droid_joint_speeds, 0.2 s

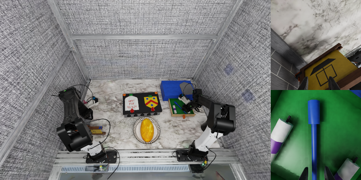R joints -13 104 61 -36 -13 -43, 349 -346 41, 27 17 -95, 52 -85 -1, 25. L joints 27 89 81 -92 7 59, 209 384 183, -8 -19 -98, -53 -82 21, 31. Camera -133 81 889, 63 -1 -77, -1 -100 0

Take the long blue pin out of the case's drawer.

[0.01, 0.08, -0.02, 0.10, 0.00, 0.01, 0.74, 0.00, 0.00, 0.00, 0.00, 0.00, 0.00, 0.68]
